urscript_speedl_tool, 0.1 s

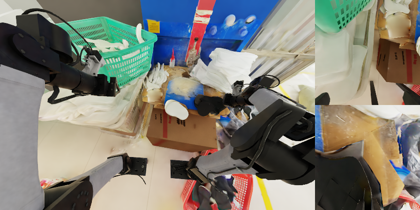R 417 491 303, 15 87 47, 95 0 -31, 9. L -221 272 241, 3 87 49, 100 0 -6, 92. Camera 583, -4 86 51, 100 4 0

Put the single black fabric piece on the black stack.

speedl(in_tool([-0.004, 0.002, -0.002, 0.00, 0.00, 0.00]), a=5) # right
rq_move(255) # right
speedl(in_tool([0.000, 0.000, 0.000, 0.00, 0.00, 0.00]), a=5) # left
rq_move(0) # left
